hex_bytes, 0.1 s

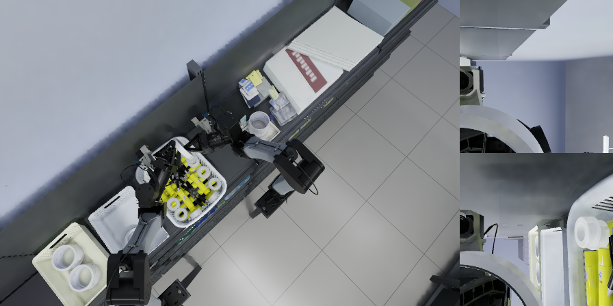R -153 898 306, -96 19 -22, 17 98 12, 9. L -183 825 289, 39 -18 90, -15 -98 -13, 52. Camera 1083, 0 95 30, 100 0 0

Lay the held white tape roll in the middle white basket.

8008008008037FA806FFF800800800800800800DFE
